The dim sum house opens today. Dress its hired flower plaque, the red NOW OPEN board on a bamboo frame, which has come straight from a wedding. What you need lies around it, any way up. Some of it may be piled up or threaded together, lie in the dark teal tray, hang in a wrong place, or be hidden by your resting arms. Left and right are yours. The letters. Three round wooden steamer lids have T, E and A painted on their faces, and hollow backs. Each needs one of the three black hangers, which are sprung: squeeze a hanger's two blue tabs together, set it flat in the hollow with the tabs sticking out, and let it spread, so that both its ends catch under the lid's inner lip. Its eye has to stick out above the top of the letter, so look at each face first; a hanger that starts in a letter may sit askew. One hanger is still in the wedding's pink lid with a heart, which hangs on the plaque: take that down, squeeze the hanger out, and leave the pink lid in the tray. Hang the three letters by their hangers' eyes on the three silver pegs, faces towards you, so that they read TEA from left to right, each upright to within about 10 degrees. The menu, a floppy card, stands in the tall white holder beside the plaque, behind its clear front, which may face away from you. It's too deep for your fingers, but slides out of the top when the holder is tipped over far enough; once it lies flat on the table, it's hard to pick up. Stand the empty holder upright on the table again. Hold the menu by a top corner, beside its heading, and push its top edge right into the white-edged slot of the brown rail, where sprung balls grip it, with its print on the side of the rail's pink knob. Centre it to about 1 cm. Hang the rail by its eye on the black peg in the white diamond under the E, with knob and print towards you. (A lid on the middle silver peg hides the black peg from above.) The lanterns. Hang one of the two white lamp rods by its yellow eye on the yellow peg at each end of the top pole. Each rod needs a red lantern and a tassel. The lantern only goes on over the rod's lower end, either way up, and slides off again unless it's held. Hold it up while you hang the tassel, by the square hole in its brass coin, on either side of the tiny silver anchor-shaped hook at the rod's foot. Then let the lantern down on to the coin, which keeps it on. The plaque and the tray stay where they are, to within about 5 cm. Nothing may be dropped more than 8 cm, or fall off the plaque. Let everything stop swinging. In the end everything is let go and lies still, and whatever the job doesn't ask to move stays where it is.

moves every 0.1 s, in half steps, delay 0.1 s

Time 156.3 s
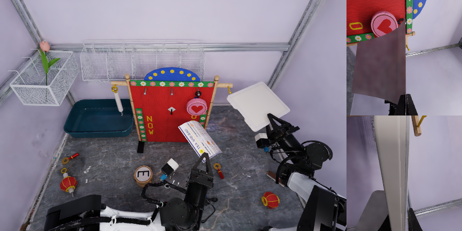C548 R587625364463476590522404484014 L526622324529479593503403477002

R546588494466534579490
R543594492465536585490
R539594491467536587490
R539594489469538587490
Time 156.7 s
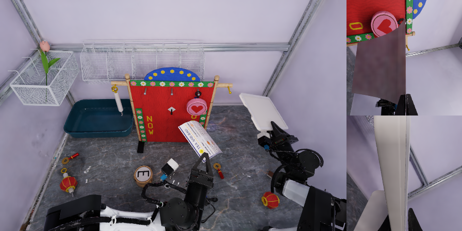C548 R594638364489484598555417493014 L526622324529479593503403477002

R540594484473542586490
R542594480477546586490
R534590485483546581490
R529588492486544579490
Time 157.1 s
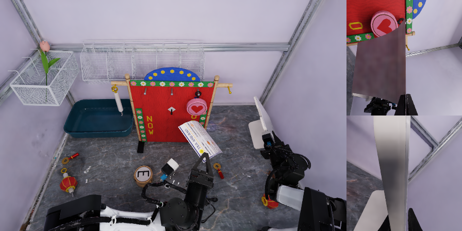C548 R600650364516500599582444487014 L526622324529479593503403477002

R513578522492532564490
R501574550493520551490
R490550576498506533490
R484512593509498519490
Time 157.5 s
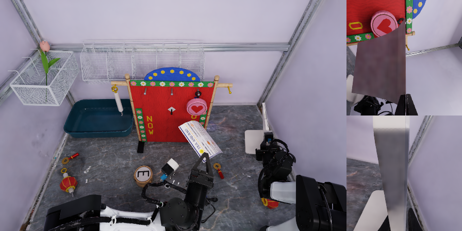C548 R602664370529516594591466478014 L526622324529479593503403477002

R481490581515494508490
R479490565517492504490
R477500537516490502490
R479508521514490500490
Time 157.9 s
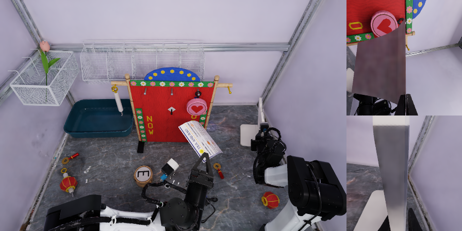C548 R602665381529514595592469476014 L526622324529479593503403477002

R479514511512492500490
R479514507510492501490
R478512505508492501490
R478512503504490501490
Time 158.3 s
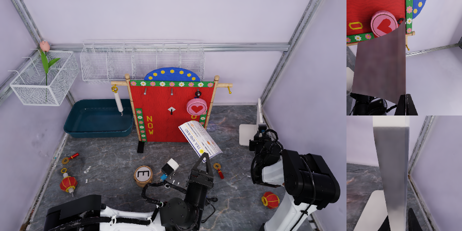C548 R602668382529512595592470475014 L526622324529479593503403477002

R478510503502490502490
R476510501500490500490
R476508501500490500490
R478510501500490500490
R478510501500490500490
R478510501500490500490
R478508501500492500490
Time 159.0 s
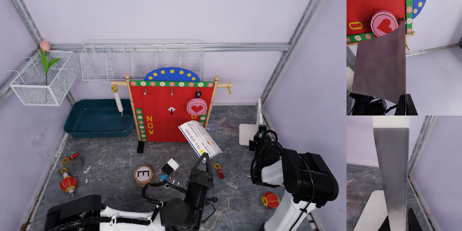C548 R602668382529511595592470475014 L526622324529479593503403477002

R482508500500492500490
R486508500500494500490
R494506497
R497506496
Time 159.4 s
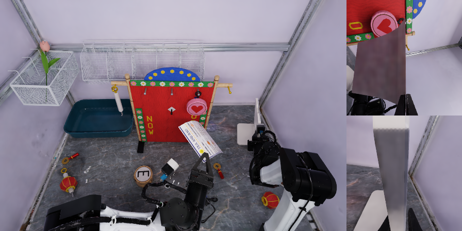C548 R600669383526511596593471478014 L526622324529479593503403477002

R497506496
R499506496
R499506496
R500506498
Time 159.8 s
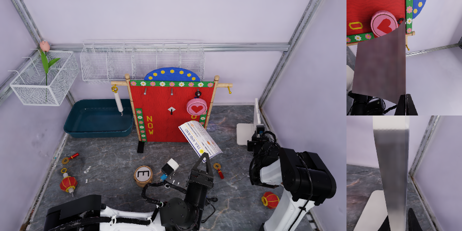C548 R600669383526510596593471478014 L526622324529479593503403477002

R502506498
R502504500
R502506500
R502504500
R502504500
R502504500
R502504500498500500531
R502504500498500500531
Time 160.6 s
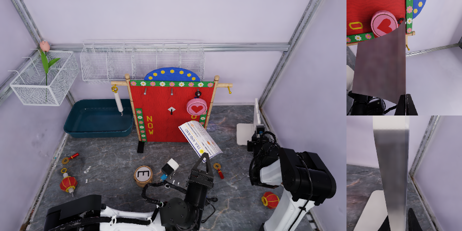C548 R599668383526509596593471478022 L526622324529479593503403477002

R502508498496500501522
R502514498494500503500
R500516498492500503500
R500516498492500501500
R495508478494500501500
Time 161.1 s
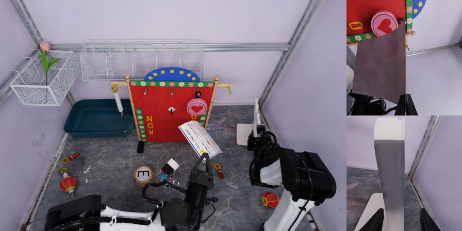C548 R599668383526509596593471478044 L526622324529479593503403477002

R490498459498500500500
R480490426500496500500
R470476409506492499500
R488482399502488502500
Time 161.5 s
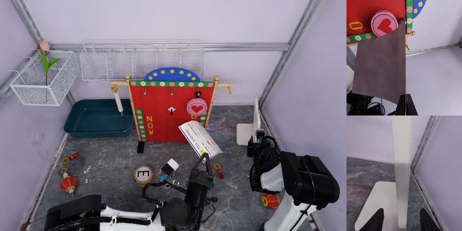C548 R597671372524515596594471481044 L526622324529479593503403477002

R510496398497486504500
R546522405482494513500
R565550411464502519500
R548560425451506523500
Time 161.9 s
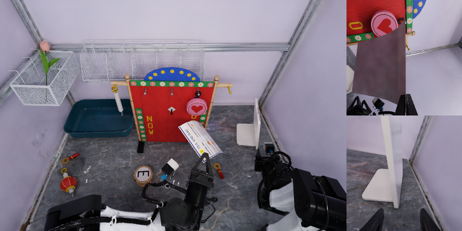C548 R602671358524519595595473482044 L526622324529479593503403477002

R529572431439508526500
R508568440433508527500
R503558447431508526500
R501550445425510526500
